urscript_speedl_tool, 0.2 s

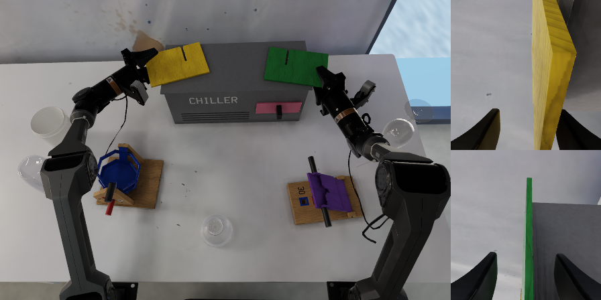R 232 684 558, -36 0 93, 1 100 0, 46. L -233 678 634, 76 -1 65, -1 100 3, 46. Camera 852, -4 90 44, 100 4 0

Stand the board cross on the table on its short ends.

speedl(in_tool([-0.001, 0.001, -0.002, 0.00, -0.01, -0.01]), a=5) # right
rq_move(252) # right
speedl(in_tool([0.006, 0.000, 0.000, 0.00, 0.00, 0.00]), a=5) # left
rq_move(251) # left
